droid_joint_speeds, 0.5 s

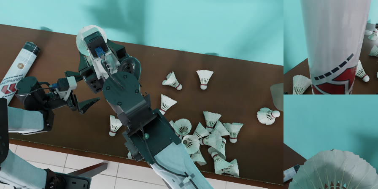R joints 45 88 68 12 6 0, 362 115 468, 76 63 -15, 64 -77 1, 58. L joints 19 112 26 60 75 25, 335 173 223, 53 -84 -11, -85 -53 0, 92. Camera 160 -26 887, 26 4 -97, 16 -99 0

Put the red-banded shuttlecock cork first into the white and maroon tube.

[0.00, 0.00, 0.00, 0.00, 0.00, 0.00, 0.42, 0.00, -0.01, 0.00, -0.05, 0.00, 0.01, 0.00]
